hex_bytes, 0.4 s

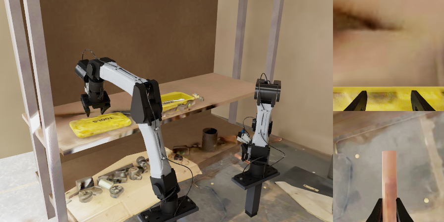R 396 771 1277, -28 91 31, 90 14 42, 18. L -297 462 1130, -20 90 40, 87 -1 48, 57. Camera 932, 0 37 93, 100 0 0

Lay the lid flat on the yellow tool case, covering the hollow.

A5458041195E85E388F237F37F99867DD72E7F4628
